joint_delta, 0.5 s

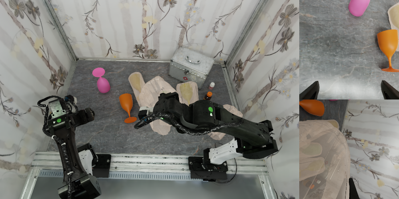R joints 83 77 100 -70 53 -54, 168 -41 402, 84 30 -46, 40 25 88, 3. L joints 28 40 44 -62 23 2, 183 334 172, 58 -11 -81, 24 -92 30, 94. Camera -190 9 951, 53 0 -85, 2 -100 1

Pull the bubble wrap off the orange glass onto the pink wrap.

R435465550424544447497 L500500500499500500497
